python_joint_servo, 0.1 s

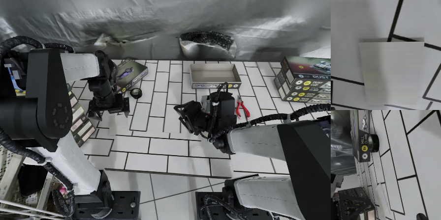R joints 12 74 14 30 -31 67, 287 -42 89, 62 66 -44, -23 -38 -90, 50. L joints 3 97 63 -55 -1 -8, 294 209 60, 2 2 -100, 19 -98 -1, 94. Camera -83 -4 580, 62 2 -79, 1 -100 -2
right.servo_j([0.206, 1.298, 0.251, 0.516, -0.540, 1.175])
right.gripper.move(0.050)
left.servo_j([0.055, 1.698, 1.102, -0.957, -0.019, -0.136])
left.gripper.move(0.094)

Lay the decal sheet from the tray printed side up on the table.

right.servo_j([0.503, 1.516, 0.117, 1.216, -0.141, 1.557])
left.servo_j([0.062, 1.708, 1.096, -0.969, -0.002, -0.129])
